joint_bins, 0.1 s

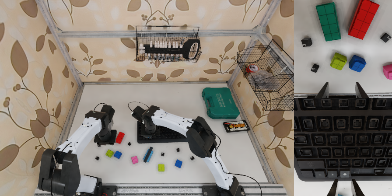R joints 51 133 110 -65 3 50, 291 43 41, 6 0 -100, 2 -100 0, 18. L joints -11 80 57 -67 0 -11, 218 262 103, -2 0 -100, -1 -100 0, 36. Camera -123 52 905, 63 1 -78, 0 -100 -1

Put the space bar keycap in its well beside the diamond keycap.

130 124 128 122 126 142 97 128 128 128 128 128 128 97
